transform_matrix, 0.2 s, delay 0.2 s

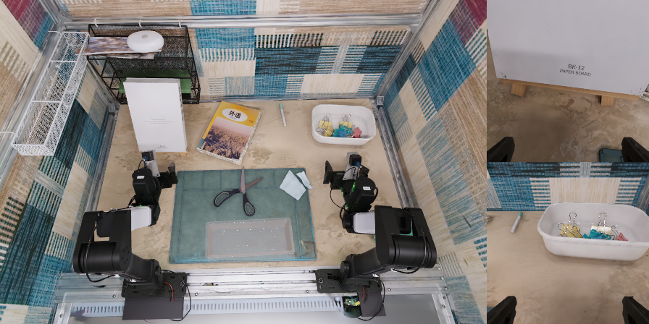R 369 -324 101, 96 1 -27, 1 -100 -2, 89. L 387 319 80, 89 4 -46, 7 -100 5, 89. Camera -87 11 997, 47 1 -88, -2 -100 -2
right matrix: 0.267 0.009 0.964 0.369 -0.013 -1.000 0.013 -0.324 0.964 -0.016 -0.267 0.101; gripper: 0.089
left matrix: 0.453 0.070 0.889 0.387 0.077 -0.996 0.038 0.319 0.888 0.051 -0.456 0.080; gripper: 0.089

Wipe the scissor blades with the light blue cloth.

right matrix: 0.422 -0.056 0.905 0.360 -0.149 -0.989 0.008 -0.306 0.894 -0.138 -0.426 0.101; gripper: 0.044
left matrix: 0.499 -0.126 0.857 0.367 -0.047 -0.992 -0.119 0.284 0.865 0.019 -0.501 0.079; gripper: 0.052
